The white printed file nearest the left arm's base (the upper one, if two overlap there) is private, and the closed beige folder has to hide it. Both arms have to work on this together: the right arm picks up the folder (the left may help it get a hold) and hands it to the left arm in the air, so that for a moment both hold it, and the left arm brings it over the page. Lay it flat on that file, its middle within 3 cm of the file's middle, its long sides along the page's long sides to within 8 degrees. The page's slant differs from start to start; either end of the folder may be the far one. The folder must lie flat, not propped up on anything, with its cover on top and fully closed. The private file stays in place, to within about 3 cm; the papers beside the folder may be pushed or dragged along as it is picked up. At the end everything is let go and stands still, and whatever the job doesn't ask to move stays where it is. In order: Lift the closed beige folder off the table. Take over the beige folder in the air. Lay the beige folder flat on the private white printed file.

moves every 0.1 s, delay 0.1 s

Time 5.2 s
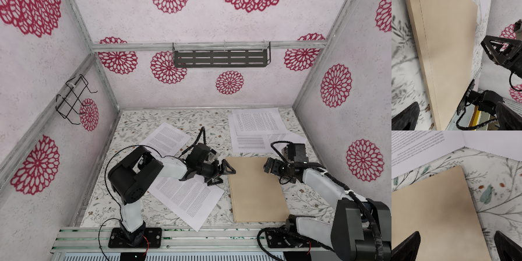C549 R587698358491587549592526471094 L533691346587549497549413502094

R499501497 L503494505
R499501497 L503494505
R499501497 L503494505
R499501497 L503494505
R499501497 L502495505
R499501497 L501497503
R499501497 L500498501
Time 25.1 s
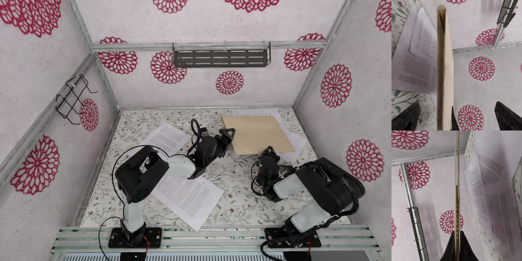C549 R584679379541511591480598497006 L536664382566513574520402500093

R499495502 L495515505499494504500
R499495502 L496515504500494504500
R499495502 L496515504500494503500
R499495502 L496514504500494503500
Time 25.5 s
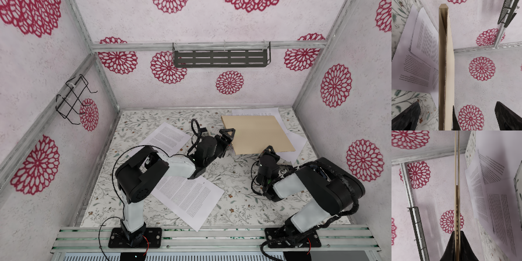C549 R584678379541511591481598497006 L536664382566514574520402501093

R498495502 L495514505500494503500
R499495502 L496514505500494503500
R499495502 L496514505500494503500
R499495501 L496514504500494503500
R498495501 L496514505500494503500
R499495501 L496514505500494503500
R499496502 L496514505500494503500
R499496501 L496514505500494503500
R499495502 L496514505500494503500
R499496501 L495512505500494503500
R499496501 L496507504501495502500
R499496501 L496501502501497501500
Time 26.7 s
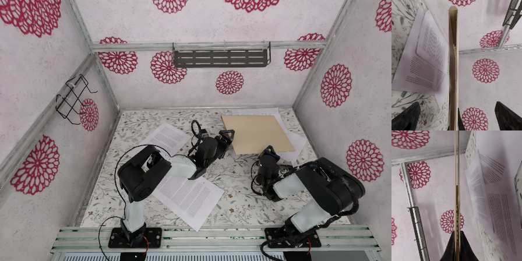C549 R584678379541510591481598497006 L536667383564516575522403503093

R499496501 L497500501
R499496501 L497500501
R499496501 L498500501
R499497501 L498500501
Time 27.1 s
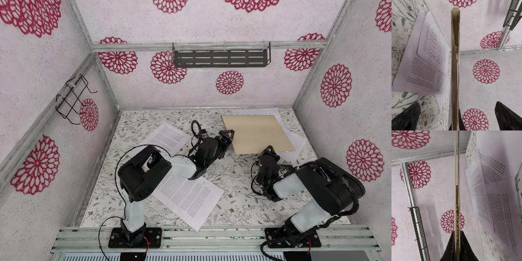C549 R583678379541510591480598498006 L536667383563516576522403503093

R499497501 L497500501
R499498501 L497500501
R499498501 L498500501
L497500501
L497500501
L507503512501497500460
L515506521501497500460
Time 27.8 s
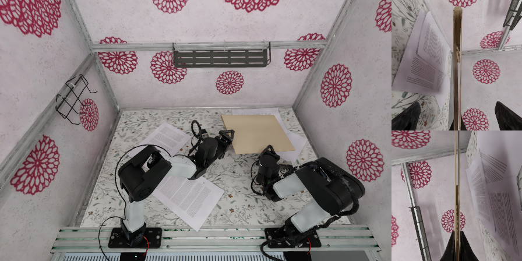C549 R583678379540510591480598499006 L536667384563516576522403503084

L520508527501496500460
L514508522500497500460
L505505512500497500460
L499503506500497500474
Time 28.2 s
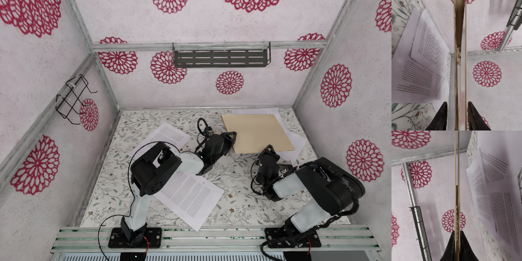C549 R584677379541509591480598499006 L543669390563515576521402502019

R498500501 L498505503500498501490
R497500501 L498505503500498502490
R492499497 L492504499500498502490
R487498494 L488503496
R486498493 L487503495
R485498493 L484502494500497502490
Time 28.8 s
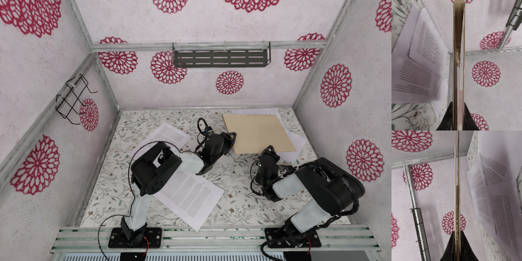C549 R583677378543509590481598499006 L542669390564514576520402502010

R485496493500497501495 L484500494500497502490
R485496493500497501495 L484500494500496502490
R486496494500497501495 L485500494500497502490
R486497494500497502495 L485501495500497502490
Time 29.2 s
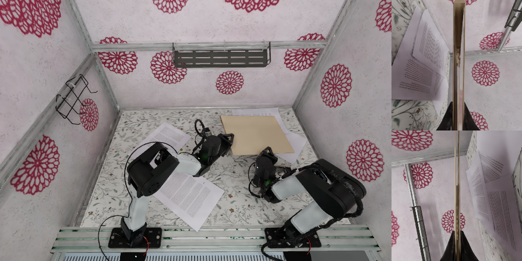C549 R581677376543509590481598499006 L540669388564514576519402502010

R486497494500497502495 L484501496500497502490
R487497495500497502495 L486500496500497502490
R489497497501497501495 L488500497501497503490
R490497499501497501495 L490501499501497503490
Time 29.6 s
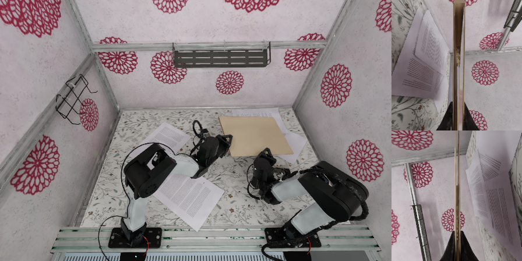C549 R579677375543510590481598499006 L538669386564515576519402503010

R491497500501497502495 L491501500501497503490
R492497501501497502495 L491501500501497503490
R491498501501497502495 L491501500501497503490
R491498501501497501495 L491501500500497503490
R491498501501496502495 L491501500500497503490
R491498501501496502495 L491501500501497503490
R491498501501496502495 L491501500501497503490
R492497501501497502495 L491501500500497503490
R492498501501497501495 L491501500500497503490
R492498501501497501495 L491501500500497503490
R492498501501497502495 L491501500500497503490
R493499500500497501540 L494491500503498499490
R494500500499498501540 L497481499505499496490
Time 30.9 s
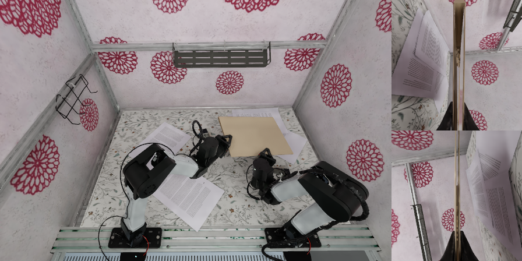C549 R577676375542509590480598500017 L537669386563515576520402503010

R498502492497500499540 L491472500506504495490
R504508483494503495540 L486458500507510493490
R504509477492504494540 L473456502506513495490
R508514474490506491525 L465453503506515496490
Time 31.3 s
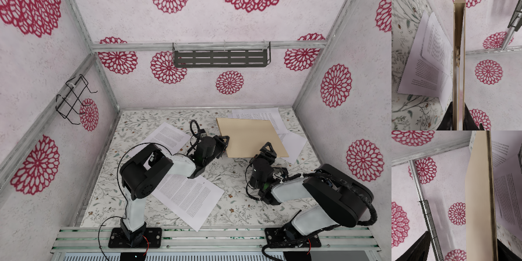C549 R574671374539506592475597505077 L533670386565518574523403504010

R511519474488507489508 L466455502506516497490
R512521476488506489500 L468461499506517498490
R512522478488505488500 L470468496505517499490
R511520479489504489500 L468473494504517499490
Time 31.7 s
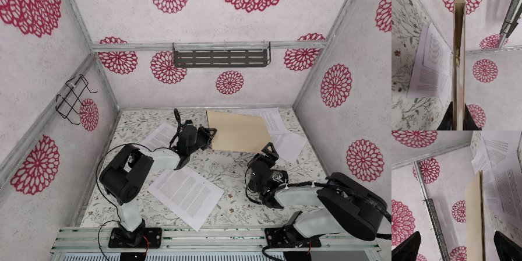C549 R572668369540506591472596506093 L518662391570520569525403502010

R511522483489504488500 L480475492504514498490
R512522488489504488500 L479475490504515498490
R512523491490504488500 L476475488505516499490
R511521493491503489500 L468476488504518500490
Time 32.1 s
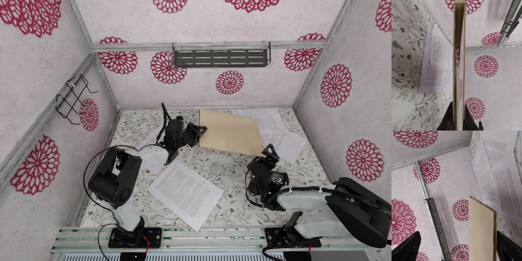C549 R571667366540506591472596506093 L508661392575523562527404503010

R511520493491502490500 L474478490505514500490
R511520493491503490500 L476482485504515501490
R511520493491503490500 L476485480504517502490
R511520493491503490500 L470486477503520503490
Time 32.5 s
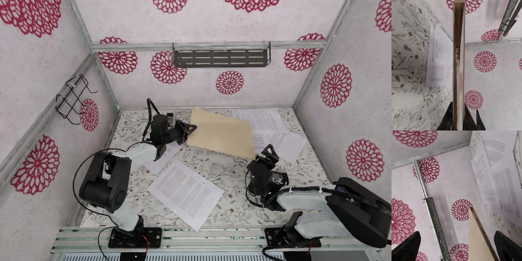C549 R571668366539507592473596505093 L495658391580525554528404502010

R512519493492503490500 L475486480504517502490
R512519493492503490500 L477488475504519502490
R512519493492503490500 L479486470504520500490
R512520493491503490500 L475480467505521498490
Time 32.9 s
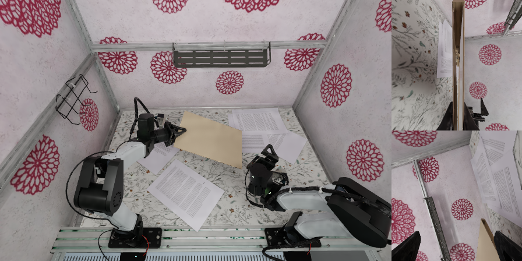C549 R571668366539506592472596505093 L484660387583530547533406503010

R512520493491503490500 L471478465506520496490
R512520493491504489500 L473481461506520495490
R512520493491503489500 L485484464505518494490
R512520493491503489500 L490487462504517493490
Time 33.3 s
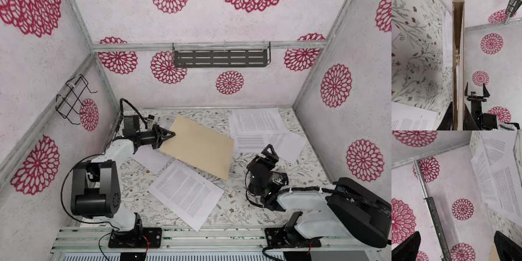C549 R571668366539506592472596505093 L472660381587532539535407497010

R512520493491503489500 L491488460504516491490
R512520493491503489500 L490489459504514490490
R512520493491503489500 L491490460504513489490
R512520493491503489500 L496491461503512488490
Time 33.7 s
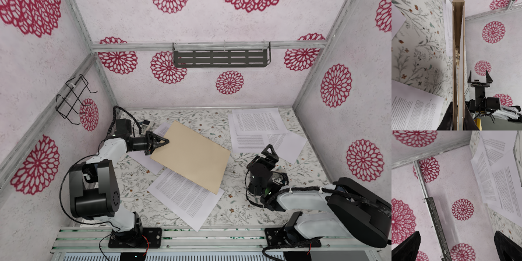C549 R571668366539506592472596506093 L466662373589532532537407492010

R512520493491503489500 L498491463502511487490
R511518494491503490500 L499493466501509486490
R508514496493503491500 L499494469500508486490
R505510498495502494500 L501493472499507486490
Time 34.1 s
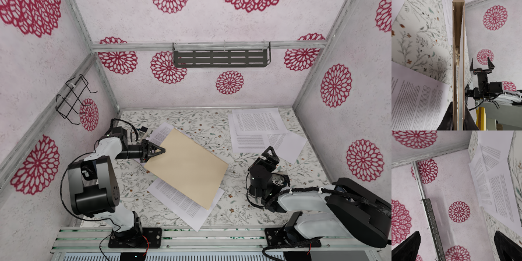C549 R572670365541508591476597502093 L463666363591533524537408485010

R504508498496501495500 L501492474498507486490
R504508498496501495500 L501492477497507486490
R503508498496501495500 L500492480496507486490
R503507499496501496500 L500497488495507487490
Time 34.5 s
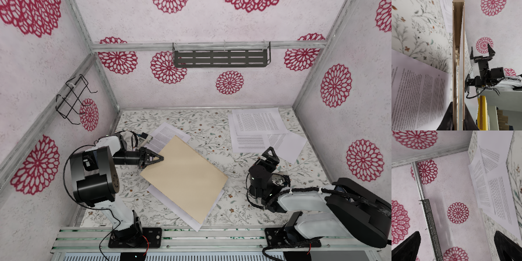C549 R573671364541508591478597502093 L462670356594530514532408479010

R503507499496501496500 L499502493494506489490
R503507499496501496500 L500509499494502490490
R502506499497501497500 L500511500493498492490
R502506499497501497500 L501510501491496492490
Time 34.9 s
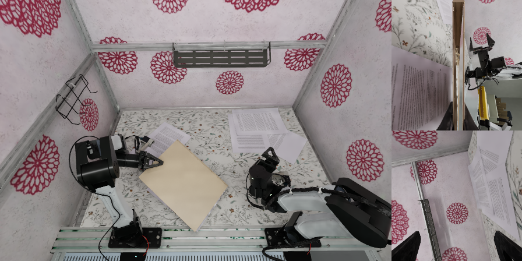C549 R573671364542508591478598501093 L461676355596526506527407473010

R502505499497501497500 L501510500491495493490
R502505499497501497500 L501510498489496493490
R502505499497501497500 L502509498490496493490
R502505499497501497500 L502508499492497494490
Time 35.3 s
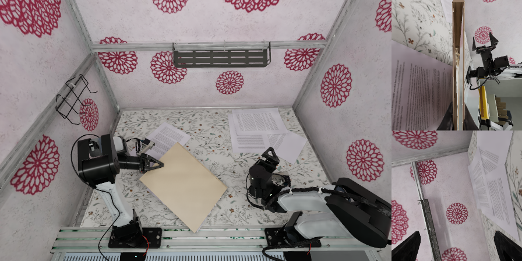C549 R573671364542509591479598501093 L460680355596526505526407475010

R502505500497501497500 L502505498494497495490
R502504500 L501505498495497495490
R501503500 L501506497496498496490
R501503500 L501508497497499497490
